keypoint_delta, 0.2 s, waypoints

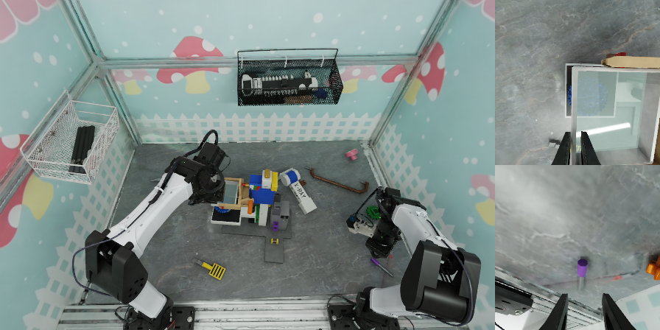R 435 822 306, 15 98 -13, 70 -1 71, 35. L -110 696 436, 8 95 31, 99 -6 -8, 13. Camera 892, 0 77 63, 100 0 0

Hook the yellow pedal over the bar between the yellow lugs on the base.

R500500500503500503497500497 L499488496496501500504500499
